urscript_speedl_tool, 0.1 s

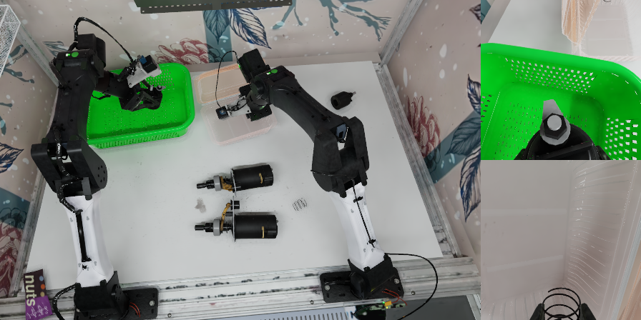R 17 775 569, -20 91 36, -37 -41 84, 26. L -264 702 562, 60 76 26, 37 3 -93, 50. Camera 847, -1 89 45, 100 1 0

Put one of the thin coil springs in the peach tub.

speedl(in_tool([-0.006, -0.015, 0.040, 0.00, 0.00, 0.00]), a=5) # right
rq_move(255) # right
speedl(in_tool([-0.056, -0.101, 0.082, 0.13, 0.54, -0.37]), a=5) # left
rq_move(235) # left
